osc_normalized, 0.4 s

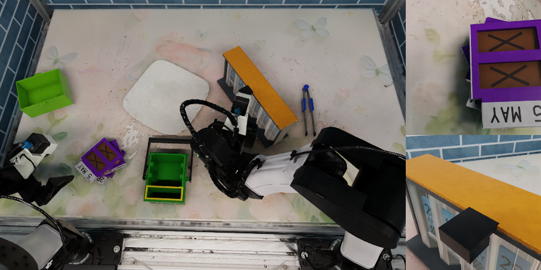R 337 -78 97, 94 -29 -17, -29 -96 2, 0. L 179 366 93, 51 -42 -75, -69 -73 -6, 86. Camera 14 -2 709, 38 3 -93, 3 -100 -3

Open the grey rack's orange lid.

[0.063, -0.047, 0.086, -0.049, 0.039, -0.021, 1.00, 0.000, 0.000, 0.000, 0.000, 0.000, 0.000, -0.87]
